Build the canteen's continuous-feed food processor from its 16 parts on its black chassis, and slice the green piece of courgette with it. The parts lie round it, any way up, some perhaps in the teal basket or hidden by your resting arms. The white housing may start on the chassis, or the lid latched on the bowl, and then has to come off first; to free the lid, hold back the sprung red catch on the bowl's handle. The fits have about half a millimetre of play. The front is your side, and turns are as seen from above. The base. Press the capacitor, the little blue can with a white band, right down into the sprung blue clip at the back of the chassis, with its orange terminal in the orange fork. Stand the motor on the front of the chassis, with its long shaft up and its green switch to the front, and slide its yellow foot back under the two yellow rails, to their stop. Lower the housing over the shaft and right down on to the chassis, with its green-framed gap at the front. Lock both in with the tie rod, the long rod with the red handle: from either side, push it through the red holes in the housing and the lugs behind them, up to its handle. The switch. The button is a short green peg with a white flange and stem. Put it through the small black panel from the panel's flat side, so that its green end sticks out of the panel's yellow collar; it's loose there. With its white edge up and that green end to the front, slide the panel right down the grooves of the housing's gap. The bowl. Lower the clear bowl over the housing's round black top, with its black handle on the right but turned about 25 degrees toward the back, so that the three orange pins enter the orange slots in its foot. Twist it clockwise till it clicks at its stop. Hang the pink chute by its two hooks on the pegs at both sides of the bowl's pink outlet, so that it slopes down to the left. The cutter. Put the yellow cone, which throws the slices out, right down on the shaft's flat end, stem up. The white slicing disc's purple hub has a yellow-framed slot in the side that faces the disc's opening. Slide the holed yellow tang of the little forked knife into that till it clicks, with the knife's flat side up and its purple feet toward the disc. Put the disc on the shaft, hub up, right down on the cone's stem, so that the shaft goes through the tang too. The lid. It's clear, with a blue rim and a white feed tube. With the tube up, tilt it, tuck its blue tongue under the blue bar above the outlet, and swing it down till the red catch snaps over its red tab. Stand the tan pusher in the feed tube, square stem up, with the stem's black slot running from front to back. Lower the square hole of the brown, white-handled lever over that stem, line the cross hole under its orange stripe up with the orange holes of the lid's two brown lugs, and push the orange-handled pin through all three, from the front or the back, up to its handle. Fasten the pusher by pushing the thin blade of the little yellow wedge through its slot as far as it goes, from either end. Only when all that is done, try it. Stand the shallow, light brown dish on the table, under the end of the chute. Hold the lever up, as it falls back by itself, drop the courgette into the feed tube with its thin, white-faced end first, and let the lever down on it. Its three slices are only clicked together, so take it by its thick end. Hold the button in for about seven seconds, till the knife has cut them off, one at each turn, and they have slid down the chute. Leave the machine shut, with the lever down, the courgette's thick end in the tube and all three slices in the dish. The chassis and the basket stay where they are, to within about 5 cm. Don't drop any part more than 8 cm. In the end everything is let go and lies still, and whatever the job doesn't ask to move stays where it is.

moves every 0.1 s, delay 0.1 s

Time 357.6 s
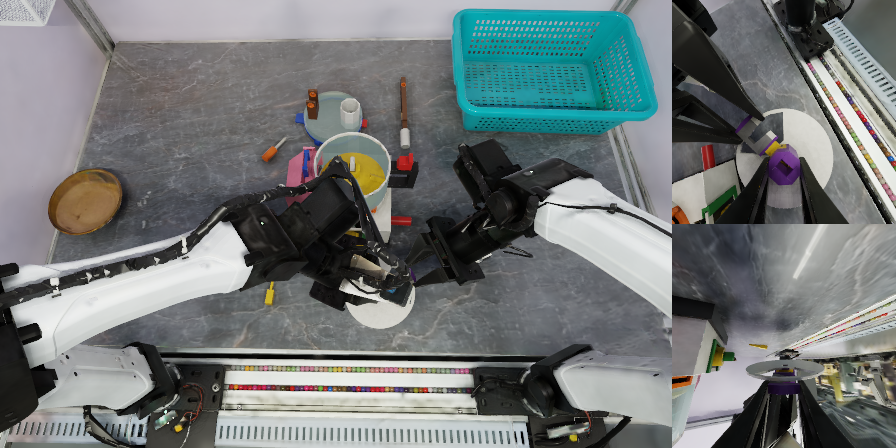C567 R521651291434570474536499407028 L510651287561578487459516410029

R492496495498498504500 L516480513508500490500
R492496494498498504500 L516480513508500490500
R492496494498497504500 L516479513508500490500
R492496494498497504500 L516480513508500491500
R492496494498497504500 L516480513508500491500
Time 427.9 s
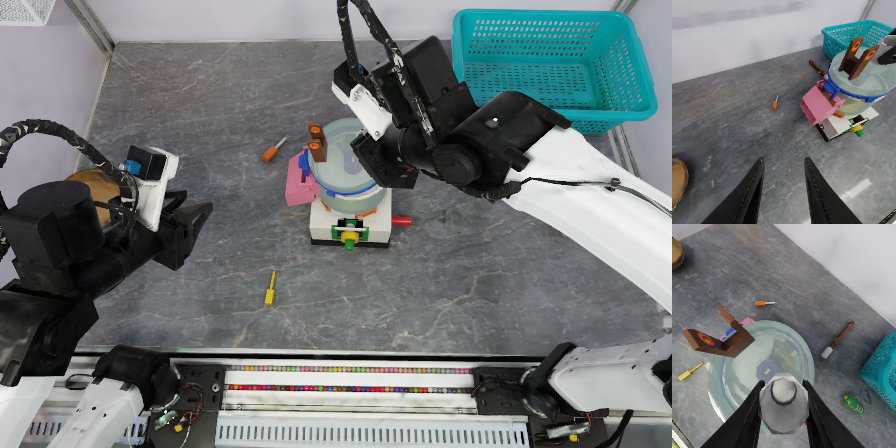C567 R507623335462577551572490569038 L444624314537555575590500456041

R504502499
R503502499
R503502498
R502502498
R502502498
R501502498
R500502498
R497499499
R497499499
R497499500
R498499500
hold
R497500500501500501490
R496500499502499501490
R498502500502500503490
R499503501502500505490
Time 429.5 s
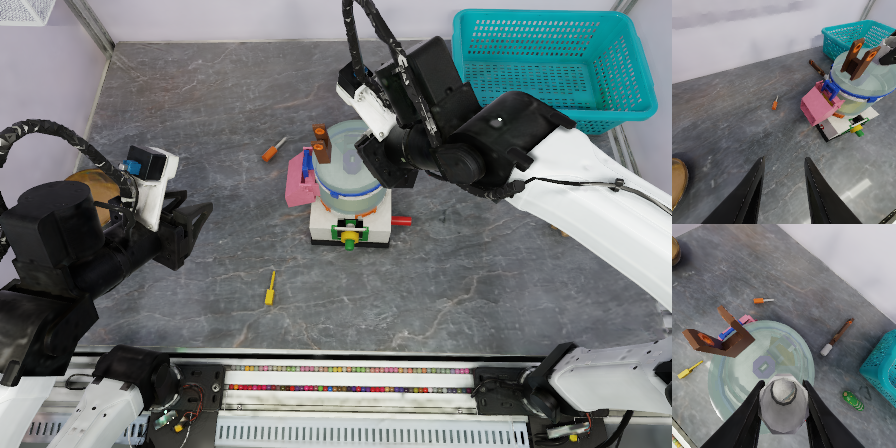C567 R508623334462577551573491568038 L444624314537555575590500456041

R500504501501500506490
R500505501500499507490
R499506501500499508490
R500507501499499508490
R499509501499499508490
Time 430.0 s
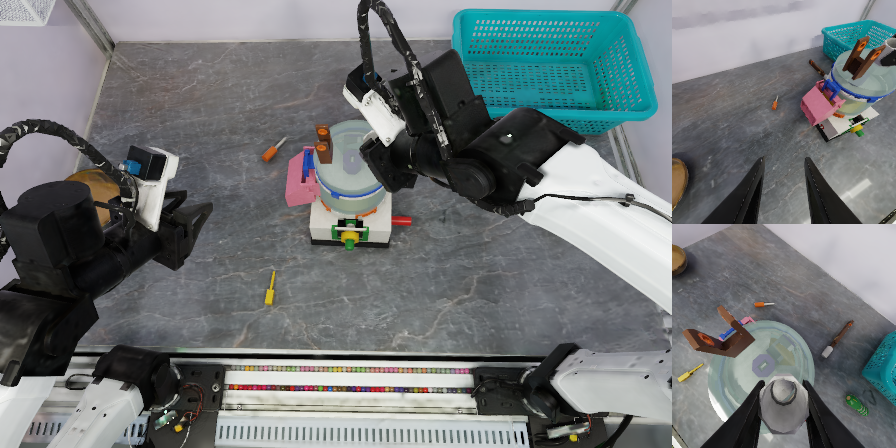C567 R509624334458573554573492568038 L444624314537555575590500456041

R498510501498499508490
R498512501497499507490
R498514501496499506490
R497514501495499505490
R497514500495499504490
